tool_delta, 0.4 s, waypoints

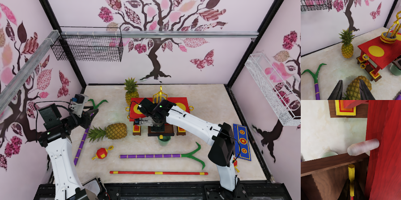R 37 722 422, 0 93 36, -1 -36 93, 8. L -262 581 417, 49 35 80, 85 0 -52, 28. Camera 880, 0 77 63, 100 0 0

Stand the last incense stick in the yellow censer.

R496507443498508509495 L500500500500500500501
